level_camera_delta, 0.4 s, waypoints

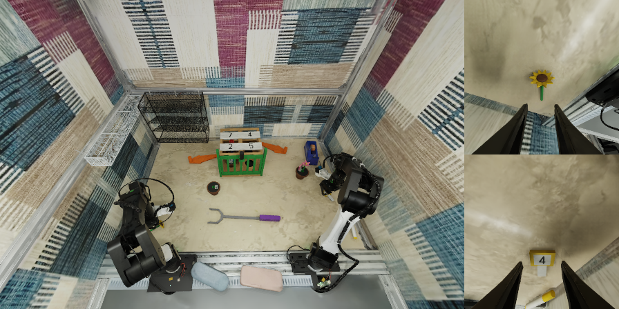R 497 873 451, 3 100 -6, 92 0 40, 58. L -387 823 275, -12 99 -6, 46 0 -89, 39. Camera 897, -2 77 64, 100 2 0

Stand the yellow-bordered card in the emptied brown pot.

R501511499499500500499 L500500500500500500499
